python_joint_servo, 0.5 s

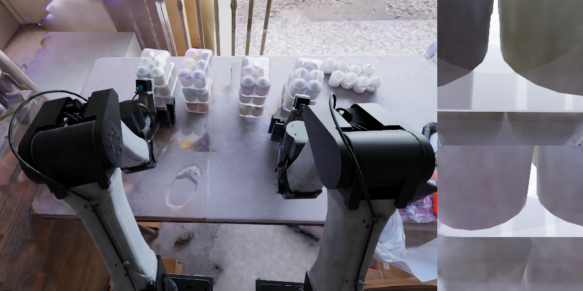R joints 4 126 34 78 14 3, 461 -157 26, 96 -18 -23, -18 -98 1, 75. L joints 17 128 48 64 20 5, 503 239 26, 96 -7 -26, -7 -100 0, 75. Camera 62 14 560, 47 6 -88, 6 -100 -4
right.servo_j([0.078, 2.206, 0.600, 1.368, 0.252, 0.045])
right.gripper.move(0.075)
left.servo_j([0.293, 2.238, 0.836, 1.123, 0.346, 0.093])
left.gripper.move(0.075)

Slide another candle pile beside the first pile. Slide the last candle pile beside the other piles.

right.servo_j([0.094, 2.199, 0.590, 1.376, 0.223, 0.045])
right.gripper.move(0.068)
left.servo_j([0.291, 2.244, 0.843, 1.110, 0.382, 0.100])
left.gripper.move(0.068)
